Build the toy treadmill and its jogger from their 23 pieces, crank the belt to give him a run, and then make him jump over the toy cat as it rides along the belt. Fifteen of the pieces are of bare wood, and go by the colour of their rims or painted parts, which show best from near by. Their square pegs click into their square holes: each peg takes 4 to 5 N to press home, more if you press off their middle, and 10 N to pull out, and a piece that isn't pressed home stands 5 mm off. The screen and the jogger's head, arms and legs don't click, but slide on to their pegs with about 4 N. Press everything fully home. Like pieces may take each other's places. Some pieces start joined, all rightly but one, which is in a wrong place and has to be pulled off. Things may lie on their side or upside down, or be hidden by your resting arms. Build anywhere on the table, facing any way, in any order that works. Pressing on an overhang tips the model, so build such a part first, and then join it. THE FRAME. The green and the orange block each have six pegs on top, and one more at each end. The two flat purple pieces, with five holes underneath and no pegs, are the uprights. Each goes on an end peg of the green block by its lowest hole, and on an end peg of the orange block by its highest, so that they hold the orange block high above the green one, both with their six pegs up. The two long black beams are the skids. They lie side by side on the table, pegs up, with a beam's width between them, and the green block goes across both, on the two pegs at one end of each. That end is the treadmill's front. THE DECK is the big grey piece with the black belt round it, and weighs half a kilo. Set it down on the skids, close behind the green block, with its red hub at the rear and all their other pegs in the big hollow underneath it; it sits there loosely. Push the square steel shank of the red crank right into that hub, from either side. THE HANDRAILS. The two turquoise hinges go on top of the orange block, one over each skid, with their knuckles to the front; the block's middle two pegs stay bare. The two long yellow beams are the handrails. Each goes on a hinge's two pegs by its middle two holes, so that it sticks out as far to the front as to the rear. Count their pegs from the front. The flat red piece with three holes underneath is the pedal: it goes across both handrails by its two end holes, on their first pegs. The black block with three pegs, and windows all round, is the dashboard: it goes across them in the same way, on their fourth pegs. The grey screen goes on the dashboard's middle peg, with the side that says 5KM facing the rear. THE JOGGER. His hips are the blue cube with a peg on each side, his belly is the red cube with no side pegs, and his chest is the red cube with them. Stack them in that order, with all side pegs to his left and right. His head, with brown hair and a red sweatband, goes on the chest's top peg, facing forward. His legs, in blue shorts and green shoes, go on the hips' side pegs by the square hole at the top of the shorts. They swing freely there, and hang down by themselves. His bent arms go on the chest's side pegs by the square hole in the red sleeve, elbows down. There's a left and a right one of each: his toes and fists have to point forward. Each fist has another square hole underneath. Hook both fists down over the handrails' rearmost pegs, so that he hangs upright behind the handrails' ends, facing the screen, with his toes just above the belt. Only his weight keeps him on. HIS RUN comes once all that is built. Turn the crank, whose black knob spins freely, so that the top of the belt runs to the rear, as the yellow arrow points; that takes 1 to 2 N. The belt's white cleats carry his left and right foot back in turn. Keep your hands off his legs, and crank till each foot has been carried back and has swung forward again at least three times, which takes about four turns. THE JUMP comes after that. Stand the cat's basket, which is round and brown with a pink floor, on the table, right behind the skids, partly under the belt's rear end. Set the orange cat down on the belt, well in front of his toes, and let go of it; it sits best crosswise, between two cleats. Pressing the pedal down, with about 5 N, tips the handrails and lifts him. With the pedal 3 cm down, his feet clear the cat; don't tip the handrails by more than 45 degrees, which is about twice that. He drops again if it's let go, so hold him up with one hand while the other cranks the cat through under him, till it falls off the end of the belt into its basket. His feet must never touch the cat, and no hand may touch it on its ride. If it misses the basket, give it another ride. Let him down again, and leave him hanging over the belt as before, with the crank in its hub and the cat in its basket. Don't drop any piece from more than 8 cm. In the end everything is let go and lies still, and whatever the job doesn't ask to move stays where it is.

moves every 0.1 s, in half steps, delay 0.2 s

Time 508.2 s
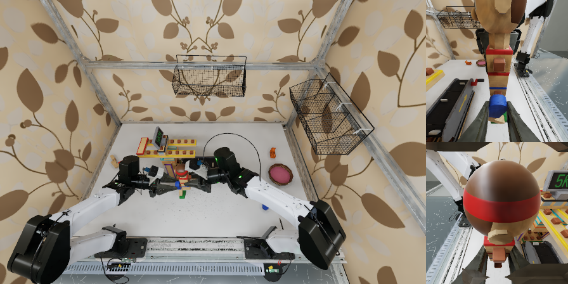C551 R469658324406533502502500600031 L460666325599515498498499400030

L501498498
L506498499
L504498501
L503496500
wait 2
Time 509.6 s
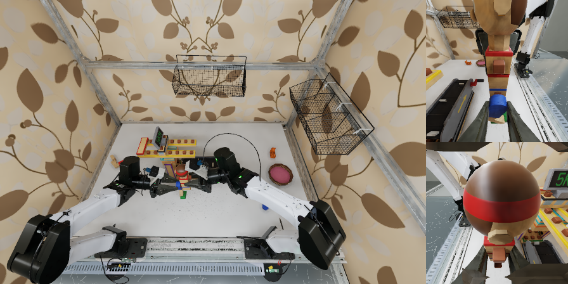C551 R469658324406534502502500600031 L461666325599515498498499400030

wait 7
R495490497502498504490 L507496497502504497490
R492484494505496506490 L511494495502506497490
R489478492507494507490 L515492493504506498490
R484470488509492511490 L517492493505508496490
R480464486512490514490 L521490491505510496490
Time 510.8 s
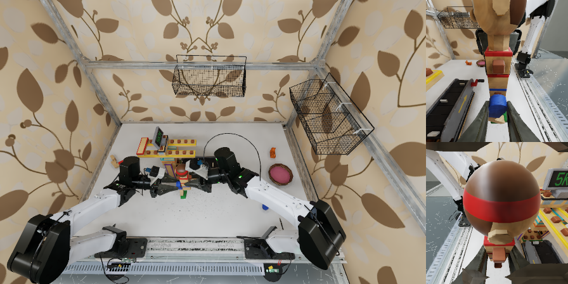C551 R469658325406534502502501600031 L461666325599515499499499400030

R474456484513488516490 L524486487506512495490
R476456483514486518490 L522484486506512495490
R474454481514486518490 L520484485508512496490
R472454480514486518490 L520484485509514494490
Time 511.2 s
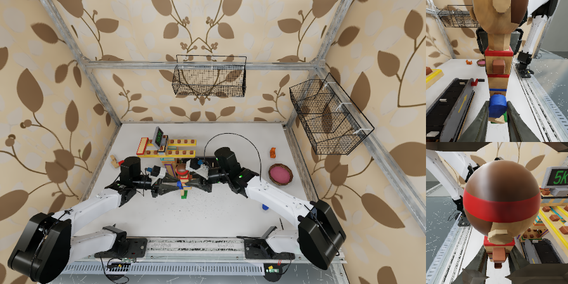C551 R470658325406534503503501600031 L462667325599515499500498400030

R472454480514486518490 L519482484509514494490
R476460483513486516490 L518484486507512493490
R478464482511488513490 L515484486506512495490
R482470484509490511490 L514486488506512495490
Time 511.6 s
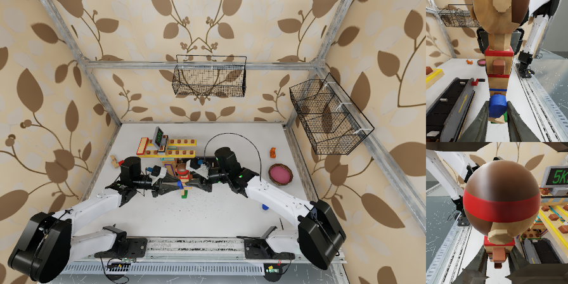C551 R470659325406535503504501600031 L462667326599516500500498400030

R485474487507492510490 L513488489505510496490
R486478488506492509490 L511488491505510496490
R486480488507492507490 L510488490505510496490
R486480488507492507490 L510488490505510496490
R486480488507492507490 L511488491505510496490
R486480488504492508490 L511488491505510496490
R486480488504492508490 L510488490505510496490
R486480488507492507490 L510488490505510496490
R486480488507492507490 L510488490505510496490
R486480488507492507490 L511488491505510496490
R486480488504492508490 L510488490505510496490
R483474486507490510490 L515488489506512495490
R480466483511488513490 L518488488507514493490
R477460481513486516490 L521486488507516493490
R472452477516484519490 L523484485509518491490
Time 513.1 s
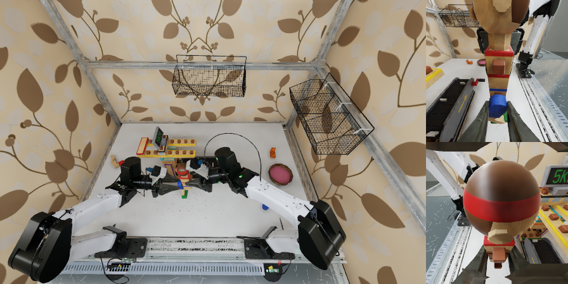C551 R470659326406535504504501600031 L462667326599515500500498400030

R467444474517480522490 L523482482511520491490
R462436471520478524490 L527480480511520491490
R463436469519476526490 L525480479511520491490
R462436468519476526490 L523480477511520491490
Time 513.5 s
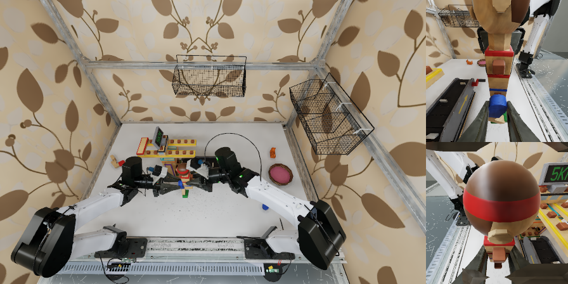C551 R470659326407536505506501600031 L463668327599515499500498400030

R463434466519476526490 L522478476511520491490
R461434465519476526490 L523478475510520493490
R466442468518478523490 L519480477509518491490
R469448471515480520490 L518482478507516493490
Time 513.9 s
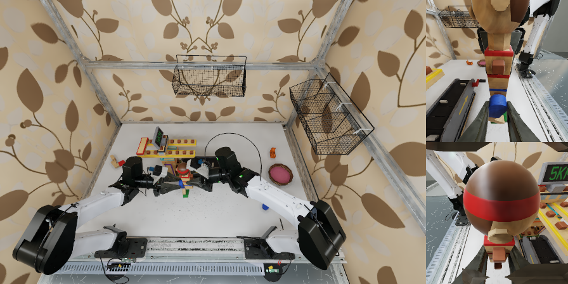C551 R470659327407536506506501600031 L463668327599514499499499400030

R471452472513480519490 L517482480507516493490
R474458474512482518490 L516484482506514495490
R476462475510484514490 L513484482506514495490
R479468478508486513490 L512486484506514495490
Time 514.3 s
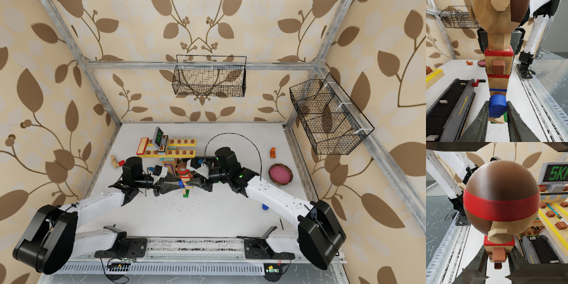C551 R470659327407536506506501600031 L463668327599514499500499400030

R481470479506486512490 L512488484506512495490
R481470479506486512490 L512486484506512495490
R479470478508486513490 L512486484506512495490
R479470478508486513490 L512486484505512496490
R479470478508486513490 L512486484505512496490
R481470479508486513490 L512486484505512496490
R479470478508486513490 L512488484503512495490
R479470478508486513490 L512486484503512495490
R481470479508486513490 L512486484505512496490
R476462475511484515490 L516486484507516493490
R471454472513480519490 L520486482509518491490
R466444468517478522490 L523484482511522491490
R461434465520474527490 L527482480511524491490
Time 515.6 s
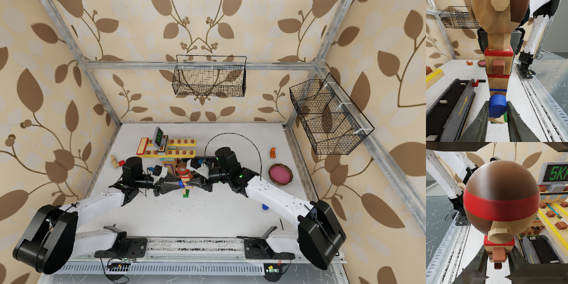C551 R470660327407536506507501600031 L463668327599514499499499400030

R456424461522472531490 L529480476513524489490
R451416458527468534490 L532476476514526490490
R453414456527468534490 L530476475514524490490
R451414455527468534490 L529474474514524490490
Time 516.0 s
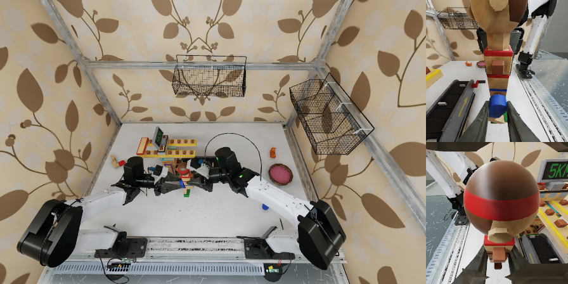C551 R471660327408537507508501600031 L464669328599512497497500400030

R451414455527468534490 L529474474513522492490
R459416464526472533490 L520478482509518494490
R464426467522474528490 L516480484507514493490
R469434471519478526490 L514482488506514495490
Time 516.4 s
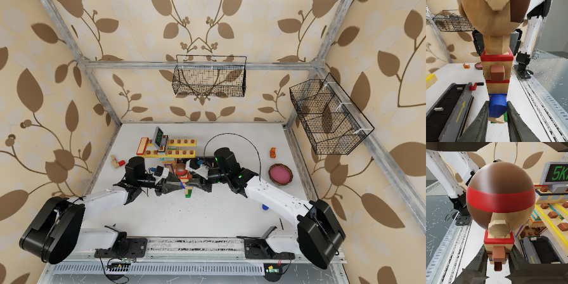C551 R470660326407536505506501600031 L465669327599511494494502400030

R471440472517480524490 L513484489506512495490
R474444474515480520490 L511486491506512495490
R476450475513482519490 L509486491505510496490
R479456478512484518490 L507488493505510496490
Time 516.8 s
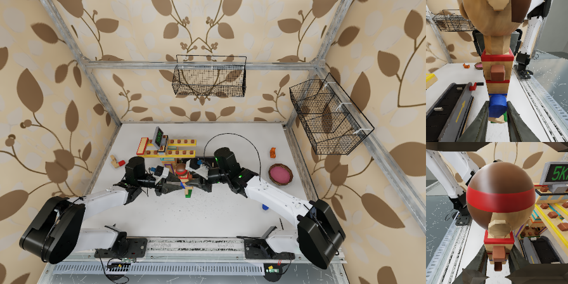C551 R470660326407536505506501600031 L465669327599511494494501400030

R481460479508486516490 L506490495505508496490
R482464480508486513490 L505490496504508498490
R482464480510486514490 L505490496504508498490
R482464480510486514490 L505490496504508498490
R482464480510486514490 L505490496502508497490
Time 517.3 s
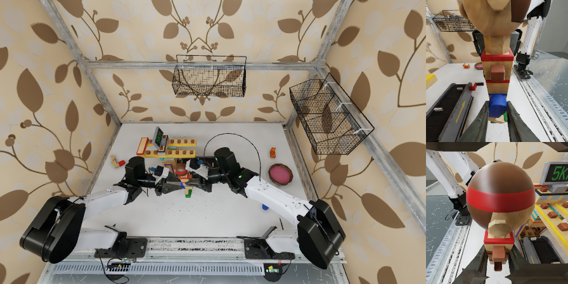C551 R470660326407536505506501600031 L465669327599511494494502400030

R482464480507486515490 L505490496502508497490
R482464480507486515490 L505490496502508497490
R482464480510486514490 L505490496502508497490
R482464480510486514490 L505490496502508497490
R482464480510486514490 L505490496502508497490
R487470484506488512490 L505492496502506497490
R489476487506492509490 L502494497501504498490
R491482489504492508490 L502494497
R494486491504494505490 L501496498
R496490495502496504490 L501498498501502498490
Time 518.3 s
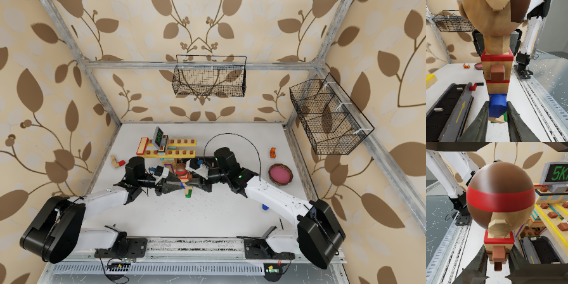C551 R470660326407536505506501600031 L465669327599511494494502400030

R500496497502498501490
R501500498500500500490 L500500500500500500490
L500500500500500500518
L500500500500500500518
L500500500500500500514
L496500502
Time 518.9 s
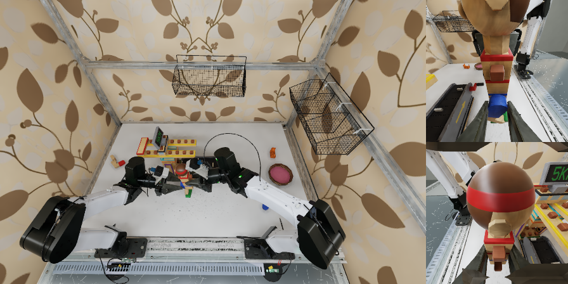C551 R470660326407536505506500600031 L465669326599510494493502400039

R502502497 L495500504
R502502497 L495502504
R502502497 L495502504
R502502497 L495502504
R502502497 L495502504
R502502497 L495502504
R502502497 L496502502
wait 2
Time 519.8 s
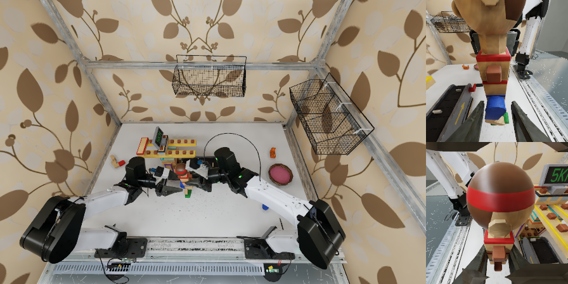C551 R470659326407536505506500600031 L466668326599510493493503400046

hold
hold
hold
hold
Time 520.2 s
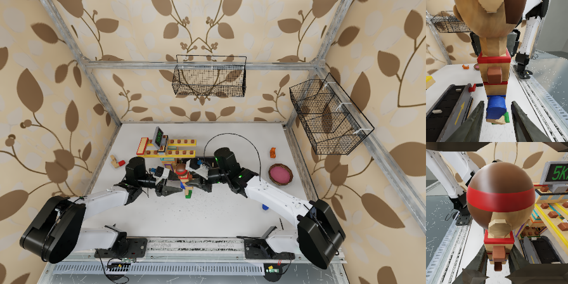C551 R470660326407537505506501600031 L466669326599510493493502400046

L476490500
L452482498
L439472493
L440466487501504496500
L459444493506504495500
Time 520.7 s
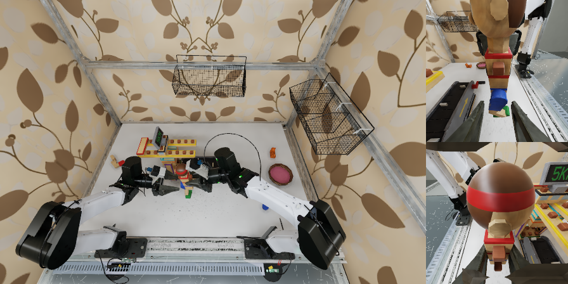C551 R470660326407536505506501600031 L459667327599511498498503400046

L474428499510504493500
L487382508523502492500
L490348515533500494500
L490326507538496495500
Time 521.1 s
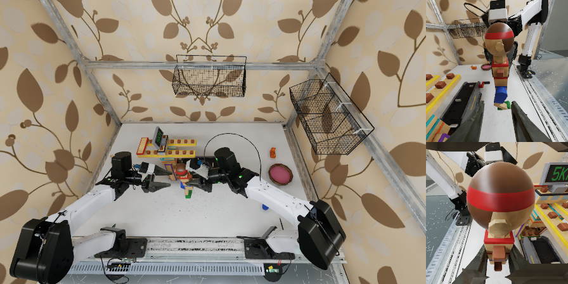C551 R470660326407536505506501600031 L454657329600509501500510400046

L488322499535494496500
L488364499517494497500
L489400509501492498500
L486438547483486500500
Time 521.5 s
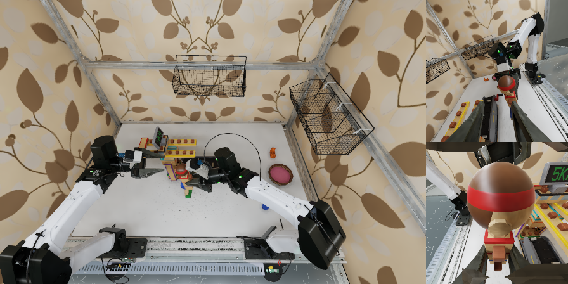C551 R470660326407536505506501600031 L452628330600505506504535406046

L482458580473480503500
L463466624477464508500
L447466647488450514500
L438484645493446517500
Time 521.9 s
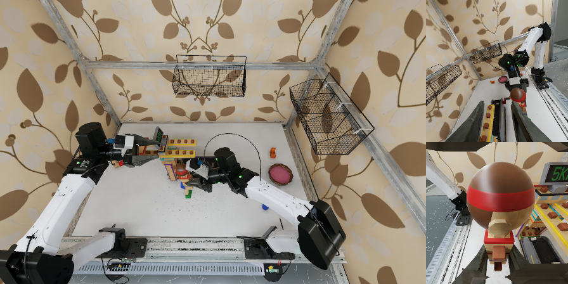C551 R470660326407536505506501600031 L449618340599507515512530405046

L437498637493448520500
L431528642484446523500
L419550651477442525500
L408570650472442529500
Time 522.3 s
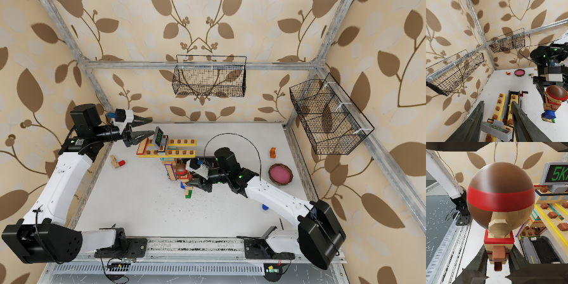C551 R470660326407536505506501600031 L441614360592514537532529410046

L401582643468442531500
L394596628464444533500
L388606616460446535500
L382618600456448537500
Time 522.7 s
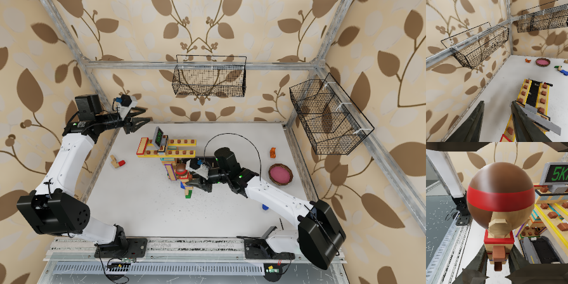C551 R470660326407536505506501600031 L426625386572534560556522420046

L379626588453450538500
L372634569451452541500
L370638555450454543500
L364640536449458544500
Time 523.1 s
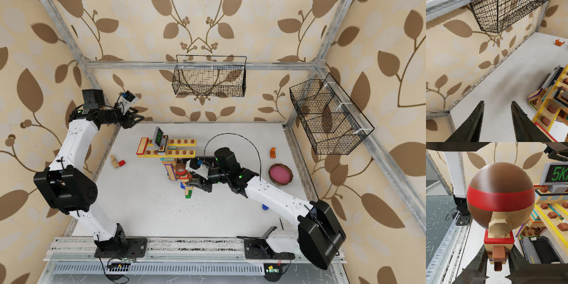C551 R470660326407536505506501600031 L408643401547559566572517433046

L362642522446460545500
L364640504443466545500
L368636489443468545500
L395624465444484541500
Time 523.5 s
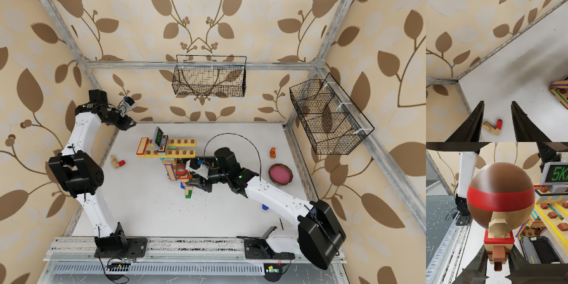C551 R470660326407536505506501600031 L388663408519581556582518446046

L419614445442496537500
L442610419434514534500
L454612399428528532500
L460612381420538526500
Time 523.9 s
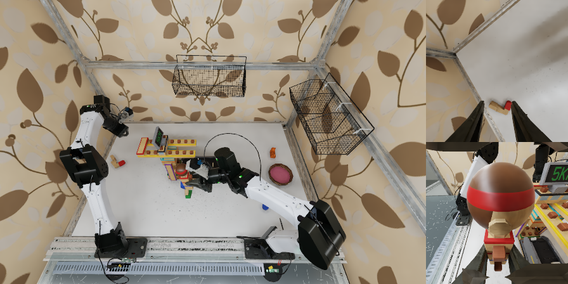C551 R470660326407536505506501600031 L374680404499594533582520446046

L462608370415544523500
L469612392431536515500
L475614414447526509500
L483584444466516503500
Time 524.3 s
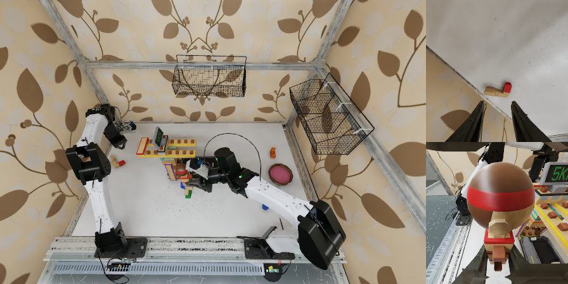C551 R470660326407536505506501600031 L369694390489599502569509428046

L489548475482510502500
L491524496492506501500
L495518494493504500500
L497518493493504500500
